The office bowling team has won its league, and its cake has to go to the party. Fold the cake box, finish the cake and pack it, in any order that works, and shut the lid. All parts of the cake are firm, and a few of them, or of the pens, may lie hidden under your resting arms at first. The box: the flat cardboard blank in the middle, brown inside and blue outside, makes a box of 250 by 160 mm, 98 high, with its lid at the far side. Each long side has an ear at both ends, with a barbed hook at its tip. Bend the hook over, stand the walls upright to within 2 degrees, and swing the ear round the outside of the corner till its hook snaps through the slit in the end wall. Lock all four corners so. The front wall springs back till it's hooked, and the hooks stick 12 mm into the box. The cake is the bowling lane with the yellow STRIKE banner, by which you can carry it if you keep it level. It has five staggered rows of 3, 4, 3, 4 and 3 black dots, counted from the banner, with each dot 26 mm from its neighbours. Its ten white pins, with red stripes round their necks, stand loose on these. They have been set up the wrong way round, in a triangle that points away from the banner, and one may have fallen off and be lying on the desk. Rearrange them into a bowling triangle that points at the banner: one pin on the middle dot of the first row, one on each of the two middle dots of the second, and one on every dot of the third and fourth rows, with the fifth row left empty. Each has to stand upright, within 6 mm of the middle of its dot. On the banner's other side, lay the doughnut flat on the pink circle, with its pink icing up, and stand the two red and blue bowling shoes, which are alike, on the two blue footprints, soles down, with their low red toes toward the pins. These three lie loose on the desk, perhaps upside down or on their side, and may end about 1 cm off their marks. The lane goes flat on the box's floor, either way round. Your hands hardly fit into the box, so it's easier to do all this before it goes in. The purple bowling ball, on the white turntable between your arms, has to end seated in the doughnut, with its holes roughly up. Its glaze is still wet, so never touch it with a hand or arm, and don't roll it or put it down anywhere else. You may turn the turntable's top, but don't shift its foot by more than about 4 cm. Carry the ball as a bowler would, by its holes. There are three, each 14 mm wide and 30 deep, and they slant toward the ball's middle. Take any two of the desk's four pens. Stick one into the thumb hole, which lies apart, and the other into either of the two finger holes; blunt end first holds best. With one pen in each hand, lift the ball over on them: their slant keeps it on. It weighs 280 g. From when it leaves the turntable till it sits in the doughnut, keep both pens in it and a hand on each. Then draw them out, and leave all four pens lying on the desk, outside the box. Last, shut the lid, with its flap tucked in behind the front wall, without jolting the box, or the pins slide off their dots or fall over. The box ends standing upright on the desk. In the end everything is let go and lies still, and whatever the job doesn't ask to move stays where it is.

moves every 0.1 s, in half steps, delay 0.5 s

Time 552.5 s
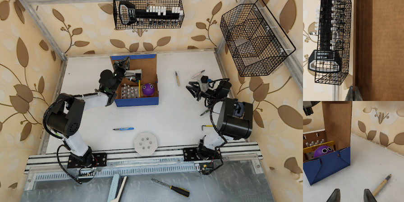C561 R548686382419512558558502581030 L466657406541485590499599517002

L508510476520502503498
L507512480518504503498
L507510482516504503498
L509510485514504503498
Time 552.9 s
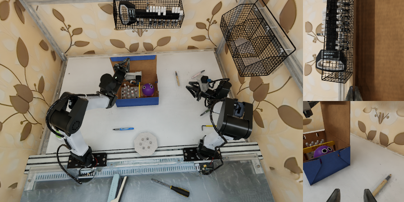C561 R548686382419512558558502581030 L466657404540477589499597525002

L509510485512504503498
L509510485512504503498
L509510485510506503498
L509510485510506503498
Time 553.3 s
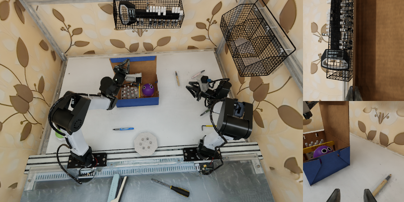C561 R548686382419512558558502581030 L466657402540473588498595531002

L509510485510506503498
L509510485510506503498
L509510485510506503498
L509510485510506503498
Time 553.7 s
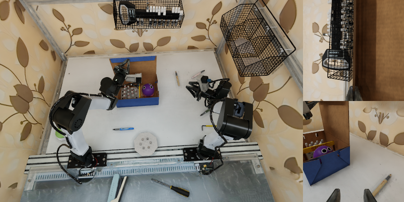C561 R548686382419512558558502581030 L466657402539472587498595532002

L509510485510506503498
L509510487510506503498
L509508491506506502498
L506508494502504502498
L506508494
L508508495
L508508495
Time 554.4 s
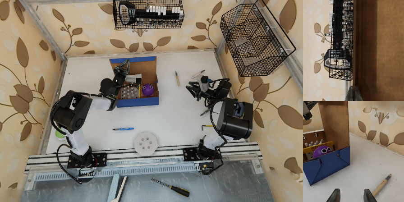C561 R548686382419512558558502581030 L466657401539469587498594534002

L506508496
L506508496
L508508497
L508508497
L506508496
L506508496
L506508496500504502514
L508508497500506502514
L506508496500504502511
L492504505
L481502509498494496500
L479502511498492496500
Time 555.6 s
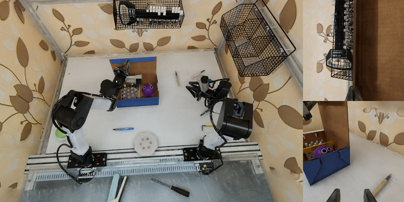C561 R548686382419512558558502581030 L466658401540468586497593536003

L480502505496492494520
L480504497496492494520
L478504503480490493519
L475496510464488492509
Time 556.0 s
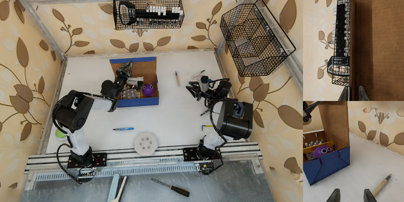C561 R548686382419512558558502581030 L470658399546469583496593537015

L471486520455488489513
L466482524447486486509
L468494532443484488512
L470502536437484488507
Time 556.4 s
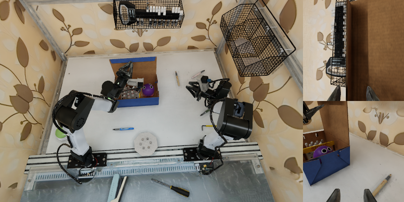C561 R548686382419512558558502581030 L471661398547471584496594535036

L468506536437482490508
L466504530437484490505
L466504526437484490506
L462502524436484492500
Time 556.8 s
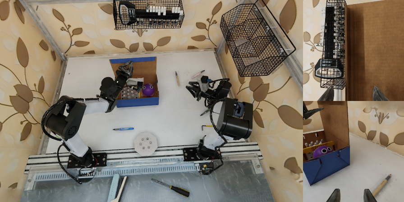C561 R548686382419512558558502581030 L471660398547487587496599517053

L463500520436484492505
L465500516436486492500
L467508508436486492500
L470522502432488494500
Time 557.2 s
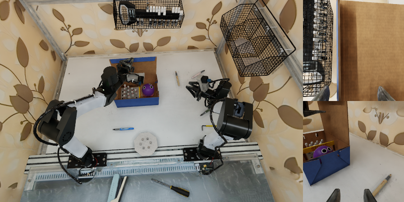C561 R548686382419512558558502581030 L472662401546512588497599488063

L470536496430488495505
L471534490428488495505
L469528486430488495500
L469524482432488496500
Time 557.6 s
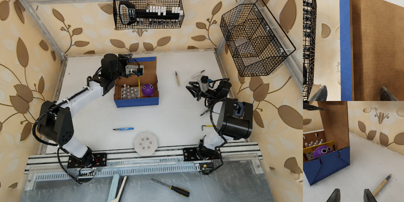C561 R548686382419512558558502581030 L471660404545534583499593462068

L469520482448488499500
L469520482464488500500
L471516486476488500500
L472506494486488501500
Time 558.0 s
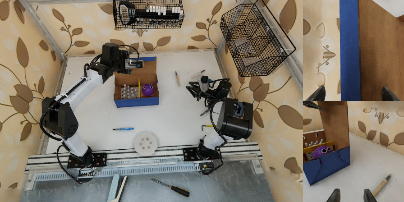C561 R548686382419512558558502581030 L471661405545556570501578437073

L474498504492488499500
L475492508496488500500
L477490511498488498500
L477488513498488498500
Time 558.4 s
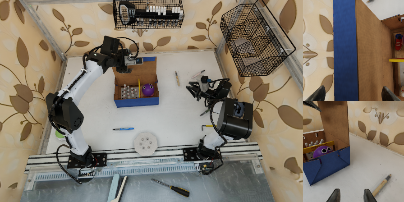C561 R548686382419512558558502581030 L470664403545569556502563422073

L477488513498488498500
L477488513498488498500
L475488512498488500500
L475488512498488500500
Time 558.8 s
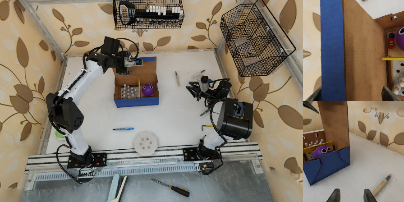C561 R548686382419512558558502581030 L470665401545571554501559420073

L477488513498488500500
L477488513498488500500
L477488515500488500500
L477488511500488498500
L477488509500488498500
L478490503500488498500
L478494495500488500500
L479496487500488500500
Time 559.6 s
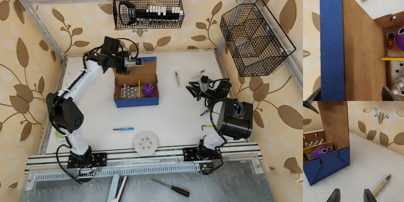C561 R548686382419512558558502581030 L470665401545572553502559419073

L477488480502488498500
L478480470500488498500
L479482459496488500500
L479484455494488500500
L479486451494488502500
L479488449494490502500
L479492449492490501500
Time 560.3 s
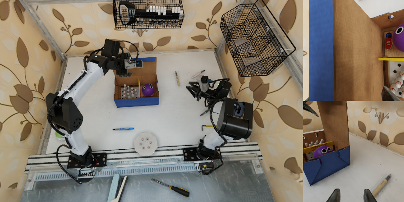C561 R548686382419512558558502581030 L470668399545572553502558419073

L481496447492490501500
L482500445492490501500
L482504445490490501500
L482506445490490501500
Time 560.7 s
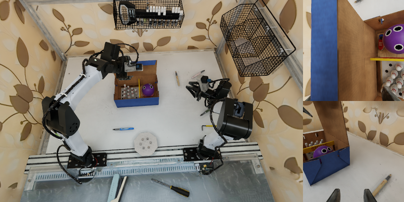C561 R548686382419512558558502581030 L470668394545573552503557418073

L481510449490490501494
L481516447488490501494
L481520449486490501494
L481524449484490501500
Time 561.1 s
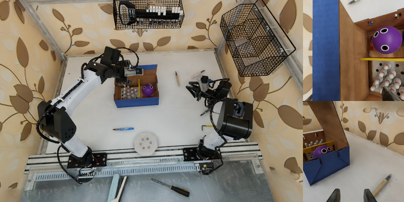C561 R548686382419512558558502581030 L470669387545574550503554416073

L481530447476490502495
L482536445470492502500
L481532453472492504500
L482542445464494504500
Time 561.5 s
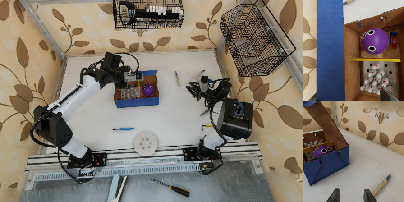C561 R548686382419512558558502581030 L471672380546575548504552415068

L482550441458494503500
L482554437456496505500
L482552443458496505500
L481552447458496505493
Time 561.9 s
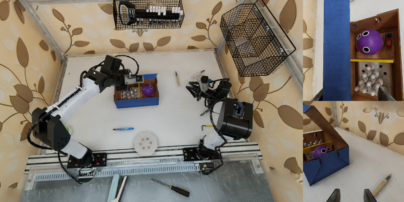C561 R548686382419512558558502581030 L471673377546575547506550414063

L481554449455496507493
L481556451453494507500
L481550455458494505500
L479544461462494505500
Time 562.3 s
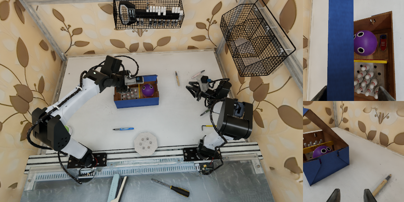C561 R548686382419512558558502581030 L471674375547577543507545411063

L478540464464494506500
L478538466465492508500
L478536468469492508500
L476534470473492508500
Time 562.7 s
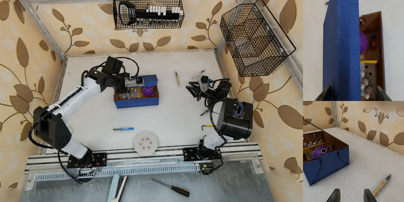C561 R548686382419512558558502581030 L472677372548580535505537407057

L476532472473492508500
L476532472473492508500
L476532472473492508500
L476532472473492508500
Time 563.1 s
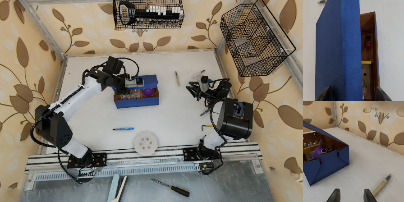C561 R548686382419512558558502581030 L472679371549582531505532405057

L476532472473492508500
L478530472475494508500
L480526475481494509500
L479520481485494509500
L479516483487496509500
